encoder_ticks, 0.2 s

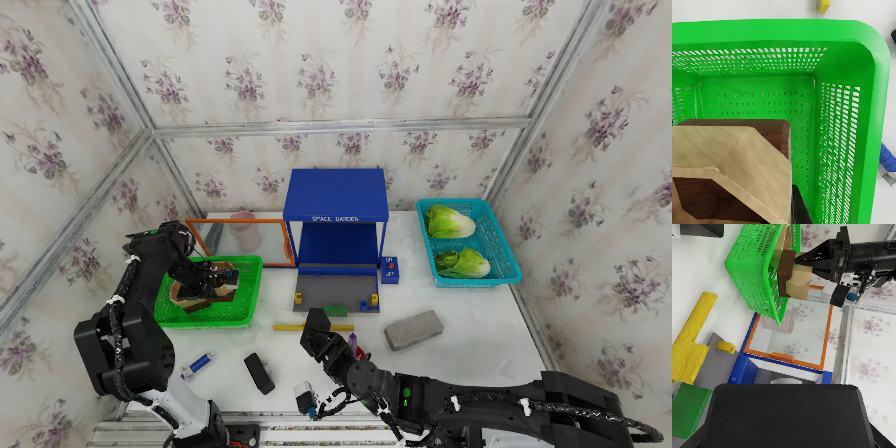R joints 77 78 35 27 28 -88, 168 59 198, 67 71 -23, 8 24 97, 76. L joints 15 103 89 -79 11 107, 317 356 147, 2 -20 -98, -100 2 -3, 7. Camera -60 -4 860, 66 2 -75, 0 -100 -3
2923,2933,2442,2356,2369,1049,76,2218,3221,3060,1154,2177,3261,7

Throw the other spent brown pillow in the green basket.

2893,2988,2425,2651,2329,1073,66,2224,3238,3064,1146,2171,3266,34
